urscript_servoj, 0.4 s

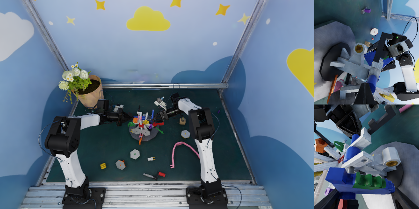R joints 14 137 104 -54 -70 -37, 409 -41 101, -20 92 -35, 70 -11 -71, 73. L joints -8 113 64 1 60 -58, 410 103 115, 22 -91 -36, 27 -29 92, 0. Camera -122 -54 889, 63 0 -77, 0 -100 0
servoj([0.2457, 2.3888, 1.8218, -0.9399, -1.2182, -0.6455]) # right
rq_move(57) # right
servoj([-0.1331, 1.9668, 1.1105, 0.0256, 1.0544, -1.0166]) # left
rq_move(255) # left

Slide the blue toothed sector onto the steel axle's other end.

servoj([0.2453, 2.3825, 1.8147, -0.9375, -1.2173, -0.6469]) # right
rq_move(169) # right
servoj([-0.1322, 1.9680, 1.1088, 0.0354, 1.0584, -1.0177]) # left
